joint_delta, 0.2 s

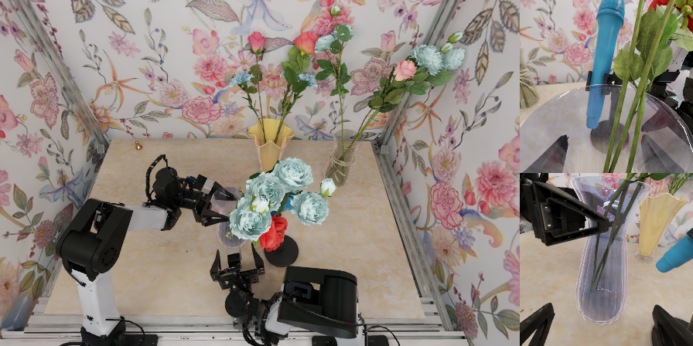R joints 77 109 28 75 68 2, 222 2 115, 98 18 -3, 18 -98 7, 92. L joints -19 115 57 57 85 0, 323 19 178, -23 -97 -1, -97 23 0, 68. Camera -120 -63 879, 63 0 -78, 0 -100 0

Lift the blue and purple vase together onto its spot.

R501498505499506519501 L500496489509475497515
